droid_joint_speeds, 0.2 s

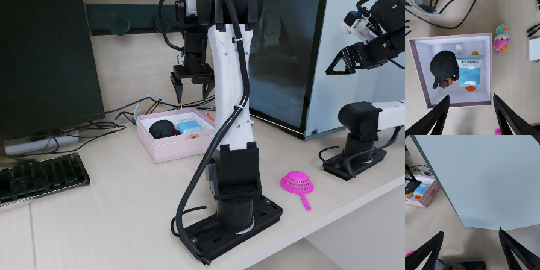R joints 54 10 52 -92 43 36, 111 -253 230, 83 -2 -55, 0 -100 3, 92. L joints -23 103 88 -61 -1 -8, 360 61 142, 24 -7 -97, -25 -97 1, 70. Camera -304 495 377, 75 -53 -41, -58 -82 0

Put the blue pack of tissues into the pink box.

[0.00, 0.00, 0.00, 0.00, 0.00, 0.00, 0.00, -0.02, -0.30, 0.08, -0.19, -0.03, -0.03, 0.23]
